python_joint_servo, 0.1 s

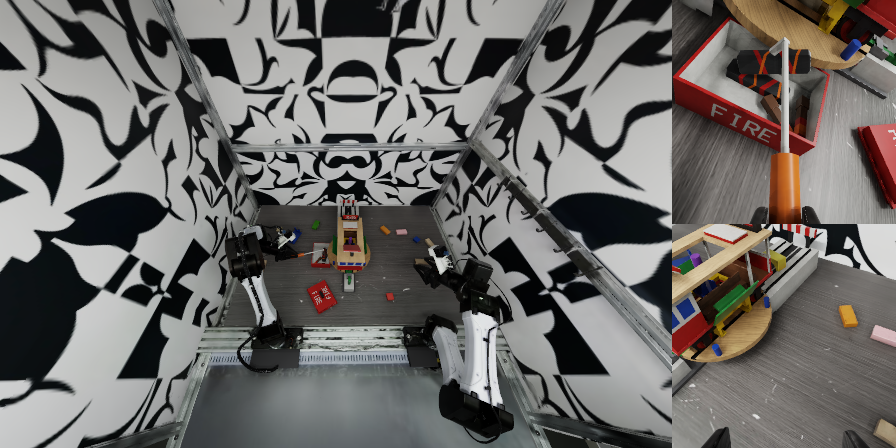R joints -22 34 41 -48 -46 -32, 214 -260 241, 75 47 -46, 53 -85 0, 54. L joints 18 125 84 -75 55 94, 346 268 82, -1 -86 -51, -89 -23 40, 15. Camera -116 79 904, 62 -1 -78, -1 -100 1
right.servo_j([-0.376, 0.585, 0.711, -0.843, -0.808, -0.551])
right.gripper.move(0.054)
left.servo_j([0.314, 2.178, 1.473, -1.317, 0.955, 1.645])
left.gripper.move(0.015)

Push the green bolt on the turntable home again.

right.gripper.move(0.055)
left.servo_j([0.318, 2.178, 1.472, -1.347, 0.953, 1.653])
left.gripper.move(0.000)
